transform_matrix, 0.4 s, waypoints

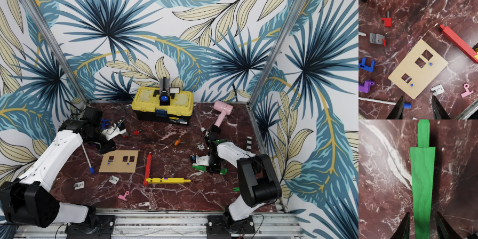R 250 -246 25, 1 0 -100, 98 -17 1, 32. L 295 238 182, 25 -20 -95, -76 -65 -6, 36. Camera -109 -63 898, 62 -1 -79, 0 -100 2
right matrix: 0.174 0.985 0.011 0.250 0.985 -0.174 0.000 -0.246 0.001 0.011 -1.000 0.025; gripper: 0.032
left matrix: 0.605 -0.757 0.249 0.295 -0.734 -0.651 -0.196 0.238 0.310 -0.064 -0.949 0.182; gripper: 0.036

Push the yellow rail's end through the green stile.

right matrix: 0.176 0.984 0.006 0.249 0.984 -0.176 -0.002 -0.246 0.000 0.007 -1.000 0.023; gripper: 0.006
left matrix: 0.604 -0.757 0.248 0.295 -0.734 -0.650 -0.197 0.238 0.311 -0.063 -0.948 0.182
